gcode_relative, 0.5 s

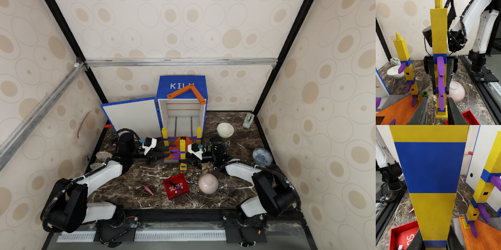R 233 -15 192, 1 99 -17, 100 -1 1, 22. L 237 65 245, 1 -100 -6, -100 0 -6, 26. Camera -145 -36 907, 64 0 -77, -1 -100 0

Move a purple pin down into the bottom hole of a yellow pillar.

T1 G91 G1 X0.0 Y0.0 Z0.0 A0.0 B0.0 C0.0 S0.0
T2 G91 G1 X-0.2 Y0.4 Z-0.3 A0.1 B0.0 C0.0 S25.9
